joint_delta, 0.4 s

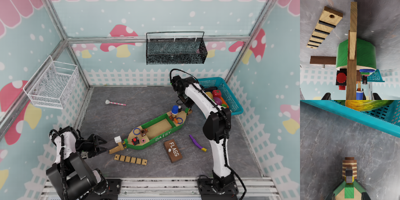R joints 24 127 125 -83 30 84, 437 -205 164, 25 -44 -86, -87 -49 0, 27. L joints 37 72 45 -78 43 -68, 173 289 127, 25 -67 -70, 93 36 -2, 41. Camera -118 47 886, 63 0 -78, 0 -100 0

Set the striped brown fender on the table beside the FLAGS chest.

R480493424575488478507 L502501502503498504499
